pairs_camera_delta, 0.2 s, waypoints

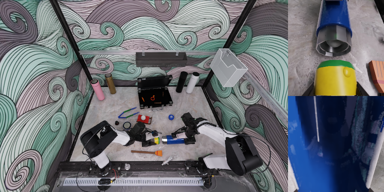R 298 311 841, -1 65 76, -3 -76 65, 65. L 73 317 832, 81 35 46, 4 76 -65, 50. Camera 876, -1 -65 -76

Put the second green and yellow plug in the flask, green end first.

R: position x=+0 y=+0 z=+0 grip=-15 | L: position x=+11 y=+0 z=+4 rotation rx=-0.3 ry=+0.0 rz=-0.7 grip=-11
